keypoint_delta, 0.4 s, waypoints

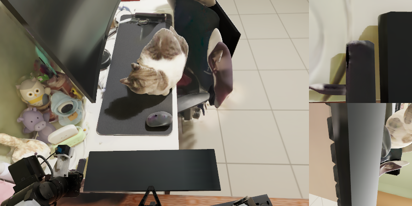R -40 652 73, 1 34 94, -1 -94 34, 93. L -292 660 139, 8 89 45, 100 -8 -2, 25. Camera 695, -4 84 54, 100 5 0

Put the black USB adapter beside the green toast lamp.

R499500500501505498500496502 L485509510496488519507482529
